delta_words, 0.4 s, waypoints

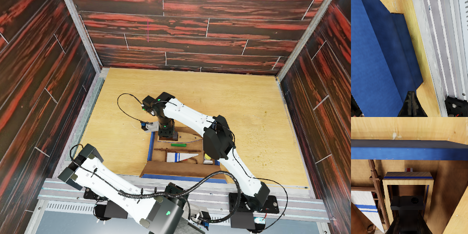R -26 811 430, 9 100 -1, 5 1 100, 20. L 18 664 139, 24 78 58, -34 63 -70, 0. Camera 883, 1 84 55, 100 -1 0

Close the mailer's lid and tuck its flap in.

R down 10 tipright 1 close 11 L right 0 tipaway 0
